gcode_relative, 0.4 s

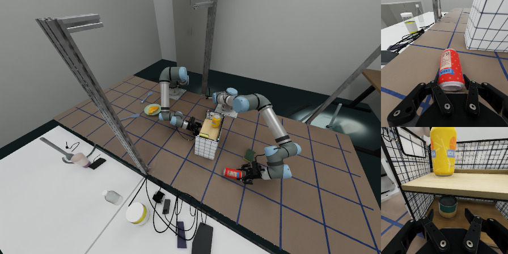R 498 283 75, -29 90 -34, 95 31 1, 85. L 739 650 39, 20 -76 -62, -97 -25 1, 67. Camera 1221 500 955, -60 -30 -74, -45 89 1

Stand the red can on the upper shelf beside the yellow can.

T1 G91 G1 X0.0 Y0.0 Z0.0 A0.0 B0.0 C0.0 S84.6
T2 G91 G1 X0.2 Y0.3 Z6.3 A0.0 B0.0 C0.0 S26.3
